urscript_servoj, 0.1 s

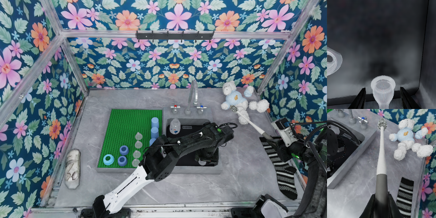R joints -41 50 54 -59 -41 -59, 231 -355 239, 73 22 -65, 44 -88 19, 19. L joints -61 145 130 -73 -1 -51, 241 -121 30, 0 0 -100, -17 -99 0, 50. Camera -116 86 856, 63 -2 -77, -1 -100 1
servoj([-0.7188, 0.8777, 0.9404, -1.0236, -0.7223, -1.0225]) # right
rq_move(205) # right
servoj([-1.0663, 2.5353, 2.2682, -1.2827, -0.0091, -0.8887]) # left
rq_move(123) # left

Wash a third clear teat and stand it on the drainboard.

rq_move(255) # right
servoj([-1.0663, 2.5353, 2.2682, -1.2826, -0.0074, -0.8887]) # left
rq_move(143) # left
